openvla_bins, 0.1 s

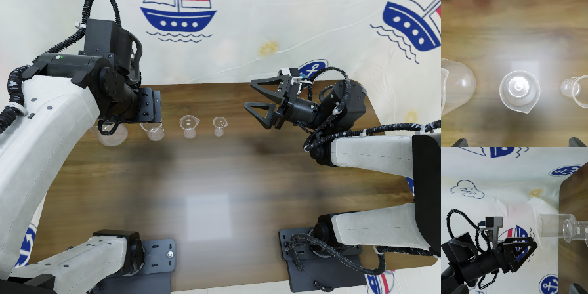R 73 -117 511, -94 -34 10, -5 42 90, 76. L -191 -81 518, -8 1 100, 100 -6 8, 77. Camera 607, 5 -44 -90

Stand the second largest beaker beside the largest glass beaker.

done
